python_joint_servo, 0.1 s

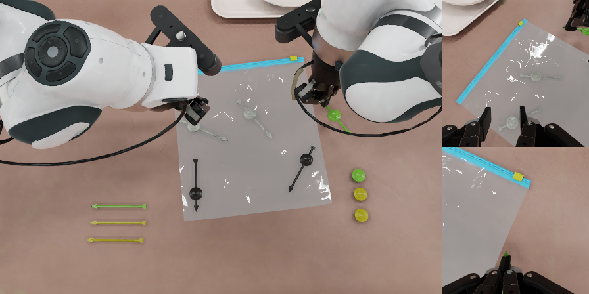R joints 16 26 26 -125 -18 146 22, 402 -151 44, -2 -2 -100, 55 -84 0, 2. L joints -56 16 7 -142 20 183 -22, 374 76 104, 31 -33 -89, -72 -69 0, 40. Camera -1 0 865, 35 3 -94, 3 -100 -2
right.servo_j([0.281, 0.460, 0.448, -2.182, -0.317, 2.547, 0.392])
right.gripper.move(0.002)
left.servo_j([-0.983, 0.276, 0.129, -2.476, 0.342, 3.198, -0.389])
left.gripper.move(0.040)

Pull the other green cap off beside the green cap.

right.servo_j([0.236, 0.347, 0.448, -2.305, -0.247, 2.603, 0.462])
right.gripper.move(0.000)
left.servo_j([-1.245, 0.351, 0.314, -2.416, 0.344, 3.246, -0.503])
left.gripper.move(0.039)
